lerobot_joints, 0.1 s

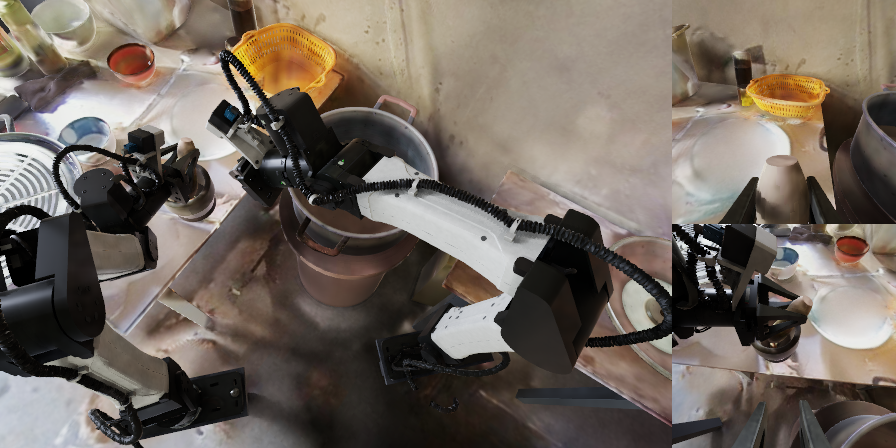R joints 38 84 65 -18 -12 -8, 322 66 218, 49 64 -59, 79 -61 -1, 23. L joints 7 104 33 62 41 4, 430 172 140, 82 -56 -11, -56 -83 3, 34. Camera -28 4 727, 40 -13 -91, -20 -98 5
{"right_j1.pos": 37.8, "right_j2.pos": 84.3, "right_j3.pos": 65.1, "right_j4.pos": -17.9, "right_j5.pos": -12.2, "right_j6.pos": -8.4, "right_grip.pos": 24, "left_j1.pos": 7.1, "left_j2.pos": 103.6, "left_j3.pos": 33.3, "left_j4.pos": 61.8, "left_j5.pos": 41.3, "left_j6.pos": 3.9, "left_grip.pos": 36}

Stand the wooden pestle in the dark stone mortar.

{"right_j1.pos": 37.8, "right_j2.pos": 84.3, "right_j3.pos": 65.1, "right_j4.pos": -17.9, "right_j5.pos": -12.2, "right_j6.pos": -8.4, "right_grip.pos": 24, "left_j1.pos": 7.2, "left_j2.pos": 103.4, "left_j3.pos": 33.2, "left_j4.pos": 61.8, "left_j5.pos": 41.4, "left_j6.pos": 3.7, "left_grip.pos": 0}
